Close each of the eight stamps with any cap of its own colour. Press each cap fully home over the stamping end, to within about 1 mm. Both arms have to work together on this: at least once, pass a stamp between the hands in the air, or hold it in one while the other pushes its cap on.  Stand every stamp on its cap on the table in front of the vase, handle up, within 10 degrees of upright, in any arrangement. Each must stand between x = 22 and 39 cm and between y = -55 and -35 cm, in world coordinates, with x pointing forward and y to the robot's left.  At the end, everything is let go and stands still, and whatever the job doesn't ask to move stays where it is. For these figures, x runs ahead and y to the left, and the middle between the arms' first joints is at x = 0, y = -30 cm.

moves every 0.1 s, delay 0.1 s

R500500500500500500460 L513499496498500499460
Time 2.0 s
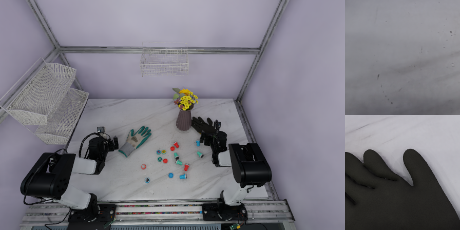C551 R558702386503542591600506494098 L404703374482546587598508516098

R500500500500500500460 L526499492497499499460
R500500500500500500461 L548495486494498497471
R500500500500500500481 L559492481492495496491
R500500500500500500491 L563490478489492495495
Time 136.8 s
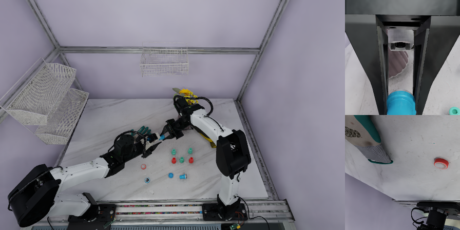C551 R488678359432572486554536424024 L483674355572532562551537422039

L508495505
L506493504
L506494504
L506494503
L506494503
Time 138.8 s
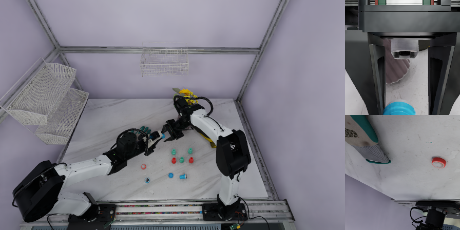C551 R488678359433572485554535424039 L485672357572530562551537422017

R505493504 L452490481493506490490
R498502485506491496500 L437488485487510484490
R492510467511482491500 L439488486483516479490
R482520452518469484500 L452496482481521480490
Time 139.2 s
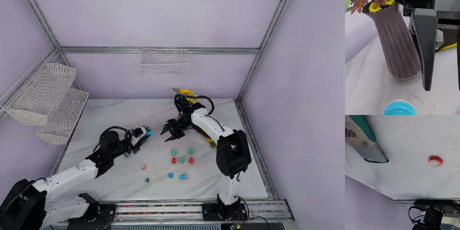C551 R488679357436575483559535427039 L464663359575520563557528423017

R476525443524459479500 L464502476480524481490
R476525446528453477500 L479503472483523485490
R480528454530452476500 L487502473486520488490
R481532461531452475500 L498504477489516492490
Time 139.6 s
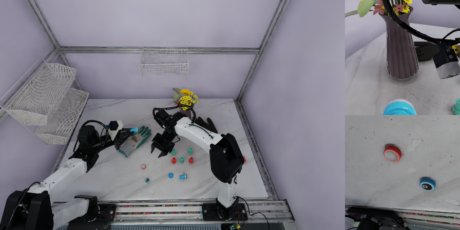C551 R477687335463590477591530471039 L451661357585514551550509414017

R481537464531452474500 L503503482492511495490
R483537470528458476500 L505503486494508497490
R485534476525464480500 L503504490495505498490
R492526491519477486500 L502504492495504498490
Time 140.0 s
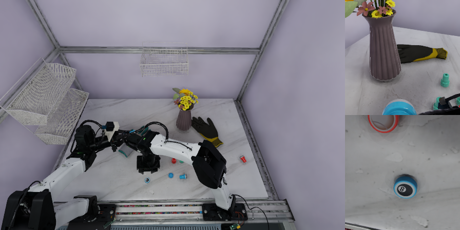C551 R469700318493599489597509524039 L451661355589513545544505411017

R497519501514486492500 L502504492495504498490
R499508509510494497500 L501504494496503499490
R499502510507497499500 L500503496497501499490
R499501508505498499500 L500502498
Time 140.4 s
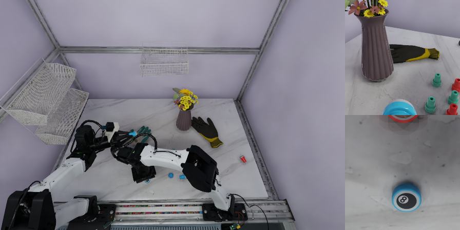C551 R468704317501600498594500534039 L452662353590513541541502409017

R500501506504498499500
R500501506503499500500
R499501505503499500500
R499501504
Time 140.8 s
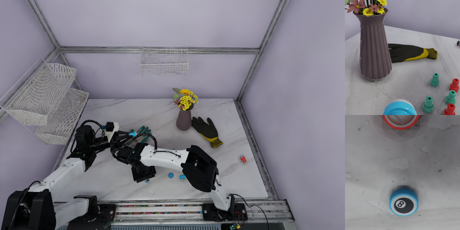C551 R468705318501600500594499535039 L452662353590513541541501409017

R499501503
hold
hold
hold
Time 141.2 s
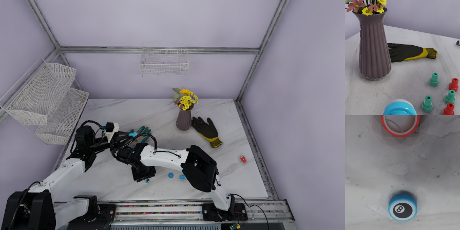C551 R468705318501600502593498536039 L452662352590513541541500409017

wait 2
R501511500
R501522500
R502530500
R502532499
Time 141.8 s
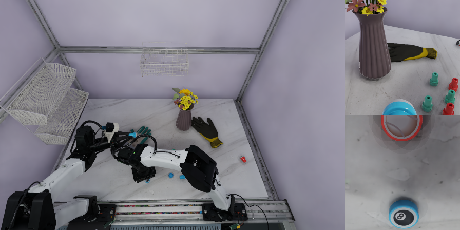C551 R468709318501600501593498536039 L452662352590513541542500409017

R500524500
R498516501
R497509501
R499506500
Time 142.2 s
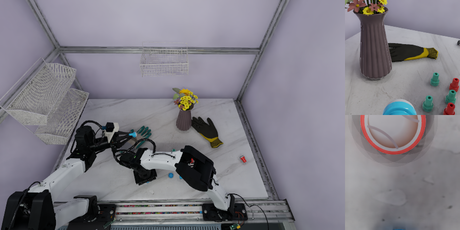C551 R468715318501600502593499536039 L452662353590513542542501409017

R501505499
R503504498
R503504498
R504503498
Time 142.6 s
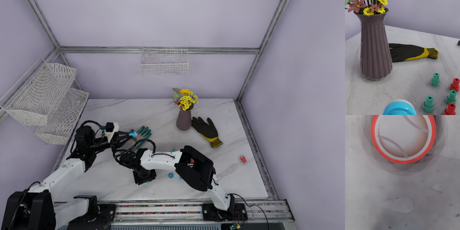C551 R467716319500600502593499536039 L452662353590513542542501409017

R504503498
R503502499
R501501499
hold
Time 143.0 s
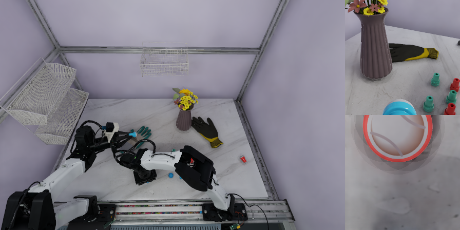C551 R468716318501600502593499536039 L452662353590513542542501409017

R501501499499500499461
R501501499499500499461
R501500499499500500477
R501500499499500500477
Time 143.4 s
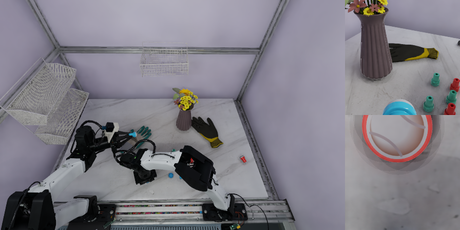C551 R468717318501600502593499536025 L452662353590513542542501409017

R501500499499500500477
R501491499
R501482499
R504462502498502508490
R506443506497503517490
R511425513495506535490 L510496492500505500490
R515413518494509549490 L520492484500509500490
